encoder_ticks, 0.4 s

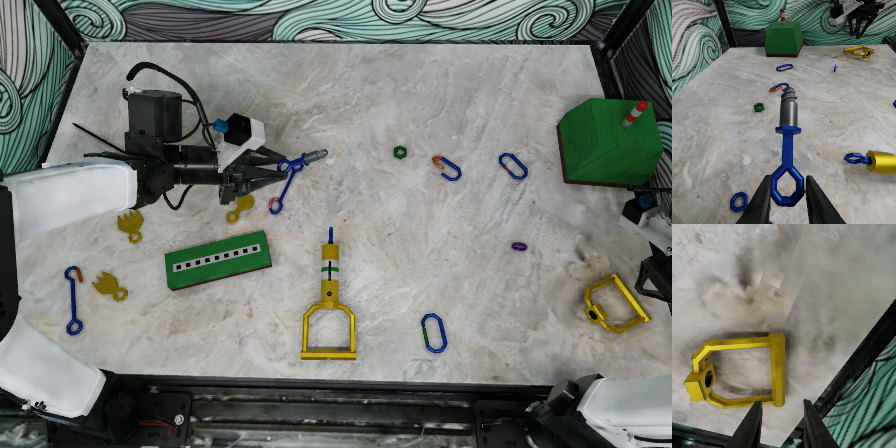R joints -41 90 57 -57 -1 -67, 203 -479 63, 1 0 -100, 42 -91 0, 28. L joints -10 102 52 6 60 44, 361 91 128, 19 -92 -33, -98 -18 -8, 25. Camera -2 -18 698, 42 3 -91, 2 -100 -2
1582,3069,2698,1400,2038,1291,28,1931,3211,2644,2119,2731,2554,25

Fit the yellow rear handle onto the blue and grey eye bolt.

1583,3101,2643,1477,2042,1297,27,1931,3212,2645,2118,2731,2554,0
